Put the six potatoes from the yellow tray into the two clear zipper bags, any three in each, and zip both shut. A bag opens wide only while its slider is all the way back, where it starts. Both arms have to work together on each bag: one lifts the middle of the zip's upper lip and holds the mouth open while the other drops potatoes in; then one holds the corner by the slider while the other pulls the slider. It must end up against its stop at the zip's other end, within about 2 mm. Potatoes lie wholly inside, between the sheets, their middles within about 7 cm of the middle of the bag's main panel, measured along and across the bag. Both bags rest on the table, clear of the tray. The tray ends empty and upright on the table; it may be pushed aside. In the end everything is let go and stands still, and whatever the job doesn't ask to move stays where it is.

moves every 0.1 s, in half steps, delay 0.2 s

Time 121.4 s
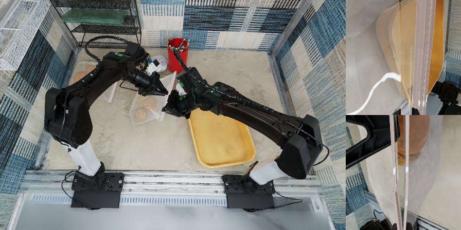C563 R494664338435575515572566478007 L497667358579561492561421491007

R496494498 L498498495
R496494498 L500498496
R496494498 L500498496
R496494498
R496494498
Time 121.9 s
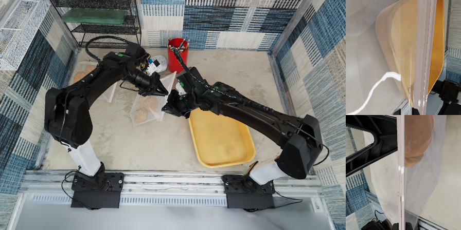C563 R493663338435574516571567478007 L497667357579561492560421490007

R496496498
R496496498
R496496498
R496496498
R498496499
R498496499
R498496499 L500498500498498499519
R498496499 L500498500498498499519
R498496499 L499500502500500500516
R502494501 L495512507
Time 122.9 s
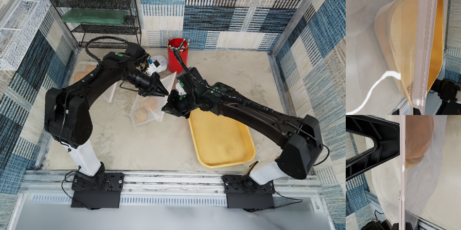C563 R493664338435574516571567479007 L498665356580559490558419492025

R502496501 L495512507
R502496501 L495512507
R502496501 L455480514502498505500
R500496500 L417450522504498506500
L403440503527498518508
R512510496494504493494 L404450480553496528508
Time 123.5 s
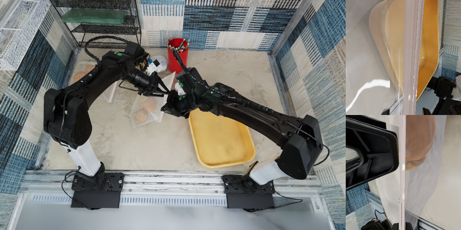C563 R491661338432571517569570483007 L495662356580560490559420492025

R525526493488506487494 L424478453575496544505
R520520493490506487494 L440490447593494553500
R516514498493504491494 L456500465602492557500
R511508500495504496494 L461510484606486557500
R504502502 L458506502611480557500
